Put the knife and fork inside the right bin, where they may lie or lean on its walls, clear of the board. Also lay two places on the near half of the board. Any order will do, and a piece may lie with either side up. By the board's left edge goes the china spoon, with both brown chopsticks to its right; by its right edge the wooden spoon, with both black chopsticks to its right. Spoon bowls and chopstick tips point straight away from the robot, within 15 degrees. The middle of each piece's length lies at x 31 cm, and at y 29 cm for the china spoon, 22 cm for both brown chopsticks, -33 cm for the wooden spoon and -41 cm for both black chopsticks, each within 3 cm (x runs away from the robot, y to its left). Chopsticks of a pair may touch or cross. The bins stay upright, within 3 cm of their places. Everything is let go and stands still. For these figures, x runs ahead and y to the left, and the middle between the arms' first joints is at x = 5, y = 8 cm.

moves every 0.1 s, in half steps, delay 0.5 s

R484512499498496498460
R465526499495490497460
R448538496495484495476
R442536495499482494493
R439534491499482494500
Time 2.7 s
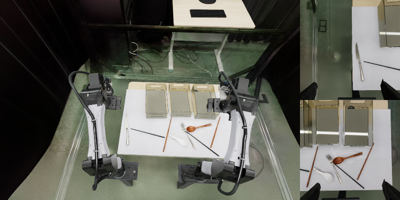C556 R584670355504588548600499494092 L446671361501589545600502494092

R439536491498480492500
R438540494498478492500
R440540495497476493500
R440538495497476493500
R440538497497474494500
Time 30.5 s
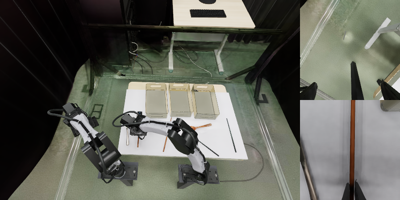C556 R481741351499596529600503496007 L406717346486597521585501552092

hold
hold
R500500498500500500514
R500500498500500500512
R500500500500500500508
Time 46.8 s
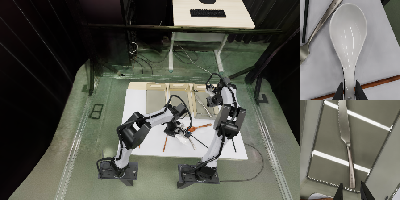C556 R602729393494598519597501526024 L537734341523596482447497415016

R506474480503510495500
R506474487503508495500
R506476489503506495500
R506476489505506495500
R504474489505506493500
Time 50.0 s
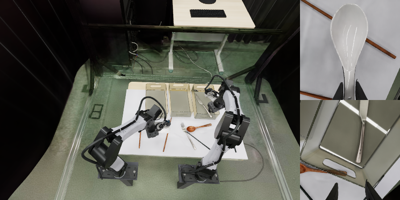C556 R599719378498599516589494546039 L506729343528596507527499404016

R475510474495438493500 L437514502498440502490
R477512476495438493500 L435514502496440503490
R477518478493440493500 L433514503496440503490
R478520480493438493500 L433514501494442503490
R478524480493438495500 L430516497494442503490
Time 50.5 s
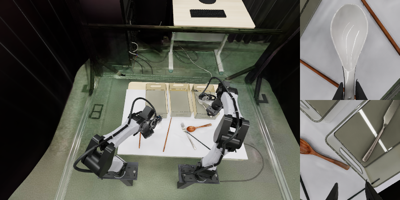C556 R594718373499599512567492574039 L496728345524596516558499419016

R480526479495438495500 L428516498496442503490
R482528483495438495500 L426516496495442505490
R483530487497438496500 L424518494495442505490
R484536489495438497500 L420524497495442505490
R483540487495438497500 L416528496494442503490
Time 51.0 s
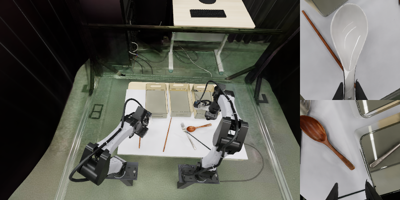C556 R590721366499600506538495592039 L485728346518595524582499443016

R484552491495442497500 L424540494494452503490
R486556492496448499500 L437548492496464503490
R489542496496462499500 L460542492496478503490
R492542500496474501500 L476542490497488505490
R495546505498484500500 L485542495499492504490
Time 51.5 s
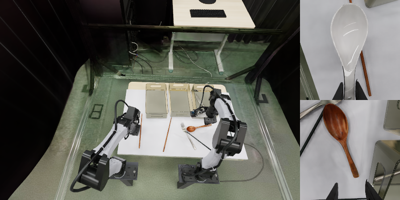C556 R587727361499600501504499600039 L472728348509596528597499475016

R494550503496488501500 L486546491494494503490
R494548499494490501500 L486546489493494503490
R493546497492492502500 L488544488493494503490
R494538499492494502500 L489536488493496503490
R494538499492494502500 L489536486493496503490
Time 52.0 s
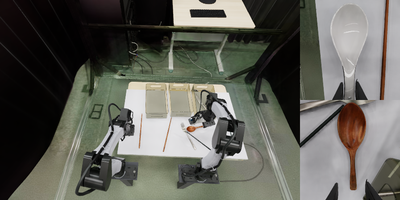C556 R585734360500600501482499598039 L464733348504596529600498492016

R494540501494494501500 L489536488494496503490
R494542499494494501500 L489538488494496503490
R494542499492494502500 L489538486493496503490
R494534499492494502500 L489532486493496503490
R494530499492494502500 L489528486493496503490
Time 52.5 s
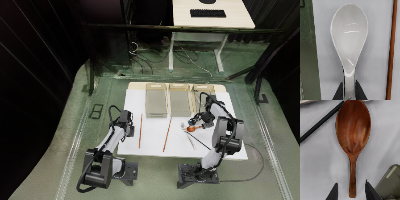C556 R585738360500600502480498598039 L464738349504596529600499493016

R494526499494494501500 L489522488494496503490
R494524499494494501500 L489522488494496503490
R494524499494494501500 L489522488494496503490
R494524499494494501500 L489522488494496503490
R496520499494494501500 L490518490494496503490
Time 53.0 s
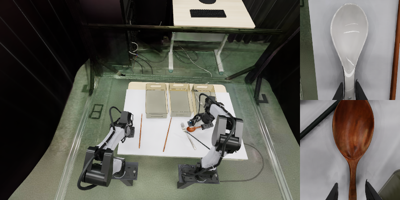C556 R585741360500600502480498598039 L464740348504596529600499493016

R498510498 L493510495
R500504500 L496504499
hold
hold
hold
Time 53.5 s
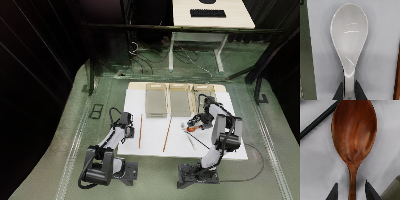C556 R584744360500600500478500598039 L463742347503596528600499493016

hold
R500500502502502500461 L500500500500498500514
R500500502502502500461 L500500500500500500513
R500500500500502500485 L500500500500500500510
R500500498500502500485
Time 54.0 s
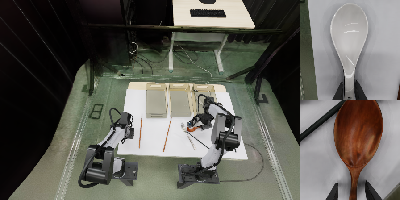C556 R584745360499600499477501597039 L462743347502596527600500494016

R500500500500502500485
hold
R502474508510500498490 L502478510512500498500
R503450518520500496490 L504456520524500495500
R502430508510500498490 L504438520520500496500
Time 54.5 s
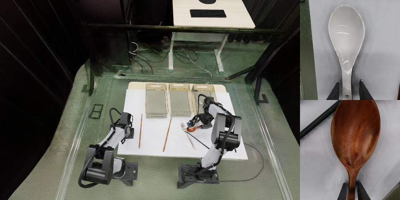C556 R584745360499600499477501597015 L462743347501596527600500495027

R499418496496500501490 L502434512506500499500
R500438502 L501446506496500501500
R504458522508500498490 L503448516502500500500
R503474518508500498490 L502460510500500500500
R503476514506500499490 L501464506498500500500
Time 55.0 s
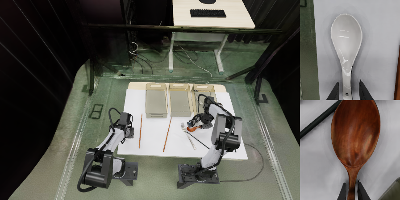C556 R584742360500600501477499597015 L462740348502595532600499495027

R503476514506500499490 L502464508500500500500
R503476514508500498490 L502468510
R502480512506500499490 L502474512
R502484508 L502476512
R501488506 L503478514
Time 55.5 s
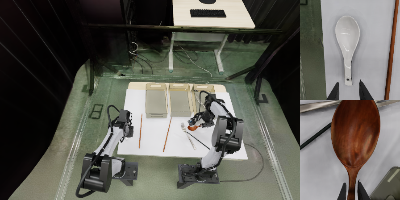C556 R584736359499600497477503597015 L462734346501596527600500495027

R500492502 L503478514
L503478514
L503478514
L502482510
L501490504
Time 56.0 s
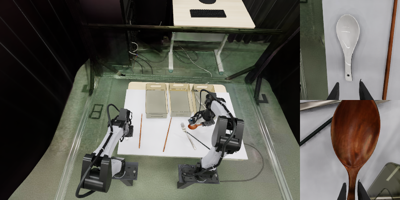C556 R584734360499600498477501597015 L462732346501597526600500495027

L500494502
L500496502
L500496502
hold
hold
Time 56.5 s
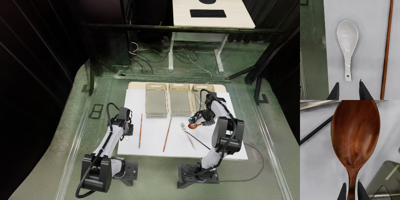C556 R584733360500600499477500597015 L462730347502596527600500495027

hold
hold
R510498488500514500490
R520494476500528500490
R526492466500542500490
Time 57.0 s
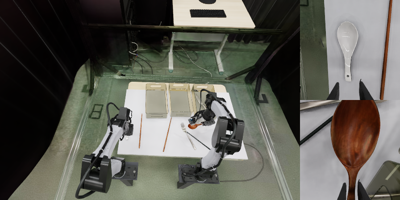C556 R584733360500600499477501597015 L462730347502596528600500495027

R532498455498550500490
R529506450494554501490
R525508450493556503490
R524506455494558503490
R522506457494558503490
R522506457494558501490 L522500498498502500521
R520508457494556501490 L542500498498504500521
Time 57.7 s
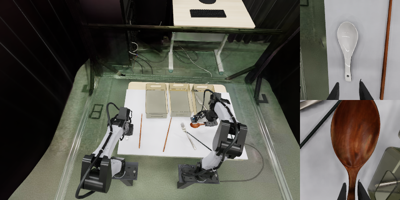C556 R588730358500600503494497600015 L462730347502596528600500495027

R520510457494558503490 L565502498498504500510
R521510459494558503490 L572506494496504501500
R521510461494558503490 L576508493496502501500
R521510461494558503490 L577508495498500500500
R521510461494558503490 L577508497498500500500
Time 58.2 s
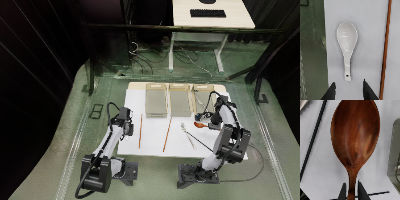C556 R594728352501600502528498596015 L464729347502596528600500494043

R521510461494558503490 L579506499500502500500
R521512463494558503490 L580506501500502500500
R522512465495556505490 L581506499500504502500
R525514469495556505490 L581508499500504502500
R527514472497556505490 L582508500502506500500
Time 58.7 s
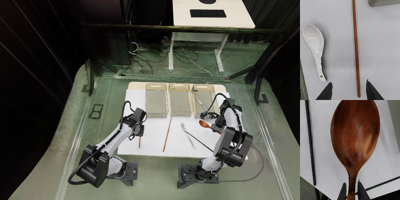C556 R599727347502600502558497581015 L480729346504596526599500486048

R528516478497558505490 L582508500502504500500
R530516486497558505490 L581508499500506502500
R534516495497558505490 L583512496500506502500
R538518505497558505490 L581514497500506502500
R541522512497558505490 L578522495500506502500
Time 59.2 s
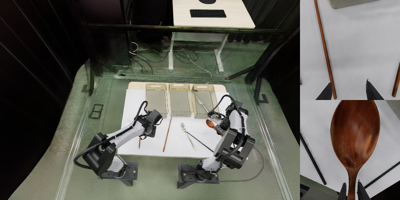C556 R605726342502600501582498557015 L497729345505596526598501479048

R540524515497558505490 L579528497
R536542516496552503490 L564540496500504502500
R532554516498546502490 L550548496
R522548510498534502490 L528540497
R510548500497522505490 L514540497
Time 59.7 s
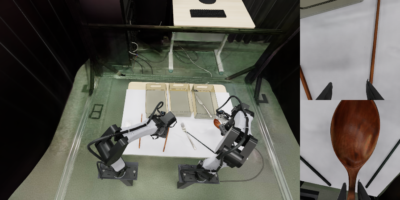C556 R611727341501600501597498526015 L514729344507596526596500473048

R504550497497514505490 L508540498
R500556492495508505490 L504544497
R493558485491506508490 L494550491498500509500
R493554483491506508490 L489552486498502511500
R493546485493506507490 L485548485496502511500
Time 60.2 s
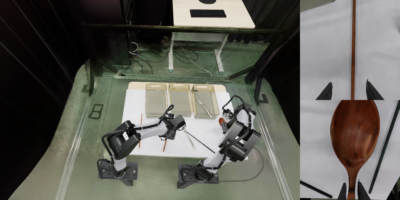C556 R617732344502600501600498501015 L525734344508596526596500471048

R493544485493504507490 L483548485496502509500
R493546487493504505490 L483548485496502509500
R493550485493504505490 L481552485496502511500
R491548483493504507490 L481552485496502511500
R491542483491504508490 L481546485496502511500
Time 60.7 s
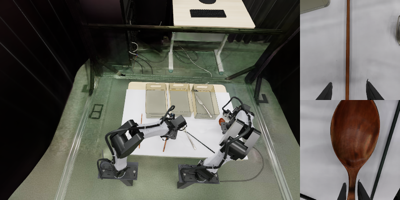C556 R618736346503600502600497498015 L528737346510595528596498472048

R491536485493504507490 L480540483496502511500
R491532485493504505490 L483536485496502509500
R491530485493504505490 L483536485496502509500
R493530485493504505490 L483536485496502509500
R493530485493504507490 L481536485496502509500
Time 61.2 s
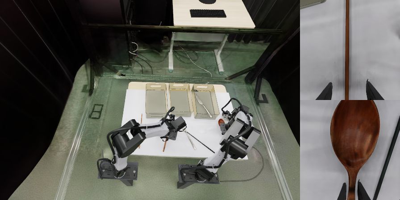C556 R618739346503600502600497498015 L528740346510595528596498472048

R493524487495504505490 L485528487496502509500
R497514493 L493514493
R499506496 L499504496
hold
hold
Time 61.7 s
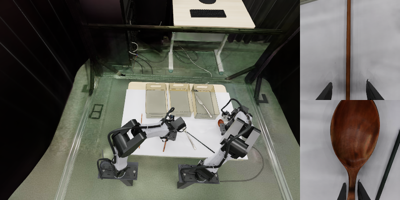C556 R618741345502600501600498497015 L527742345509596527596499472048

hold
hold
hold
hold
hold
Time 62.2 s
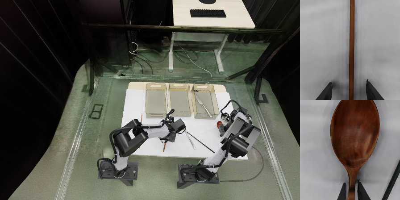C556 R617744344500600499600500496015 L526744344507596527596501471048

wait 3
R500500500500500500514 L498502498500500500460
R500500500500498500510 L498502498500500500460
R500500500500498500508 L496502501500498500475
L496500501500498498493
L498500500498500498495
L498500500498500498495
L498500500498500498495
R505476507507500495500 L507474503502500491495
R513450514516500489500 L512446508507502482495
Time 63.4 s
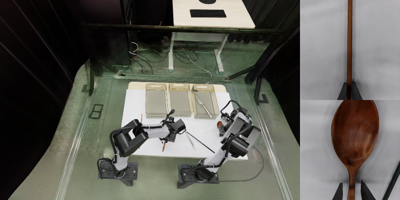C556 R617744344500600499600500496026 L526744344506596527596502471007

R508432511514498489500 L505430503502500491495
R501416506515496491500 L500414500498500500495
R479430496512482498500 L512424508
R466444494514470499500 L530438521508498486495
R453458489515458503521 L526452517509498484495
R441474479514452509521 L521456516508498486495
R439484477512448512511 L520458517508498486495
R439484481514446511500 L521458516508498486495
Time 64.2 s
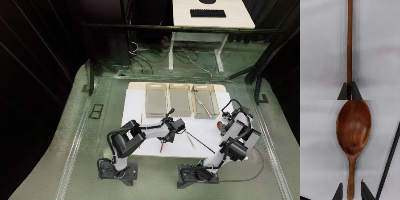C556 R616738343502600502600498496026 L522740341500597523595507470006

R440484483516446511500 L519462513508500486495
R440486483518446511500 L512474510504500491495
R440486483520446510500 L507488505
R440488483520446510500 L504498501
R440488483520446508500
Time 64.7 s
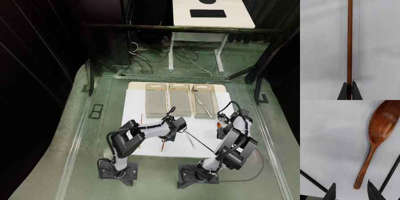C556 R609734338498600507598501519046 L524737342502597524595505470006

R442488483520452508500
R453488487518460507500
R458488492515468505500
R462488493513474506500
R466488492511478506500
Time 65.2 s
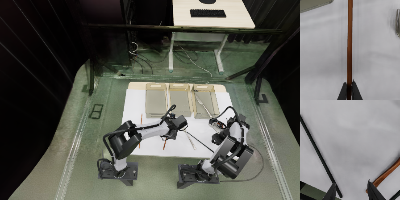C556 R598734333489599513587504548046 L526733343507596526596501470006

R469488496511482504500
R471490496511484504500
R471490496509484504500
R471490496509484504500
R473490497509486504500
